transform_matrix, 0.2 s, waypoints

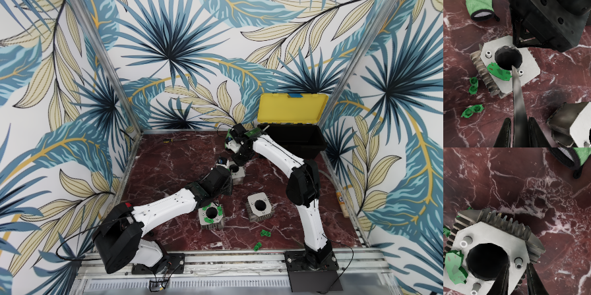R 412 -39 118, 19 10 -98, 62 -78 4, 19. L 291 26 151, 61 -42 -67, -34 -90 27, 17. Camera -102 69 880, 62 -2 -78, -2 -100 1
right matrix: 0.756 0.625 0.194 0.412 0.618 -0.780 0.103 -0.039 0.216 0.042 -0.976 0.118; gripper: 0.019
left matrix: 0.718 -0.336 0.609 0.291 -0.063 -0.903 -0.425 0.026 0.693 0.267 -0.670 0.151; gripper: 0.017

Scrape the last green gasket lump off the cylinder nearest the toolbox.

right matrix: 0.714 0.673 0.194 0.409 0.652 -0.739 0.166 -0.040 0.255 0.008 -0.967 0.135; gripper: 0.020
left matrix: 0.727 -0.356 0.587 0.283 -0.088 -0.896 -0.435 0.020 0.681 0.265 -0.683 0.140; gripper: 0.000
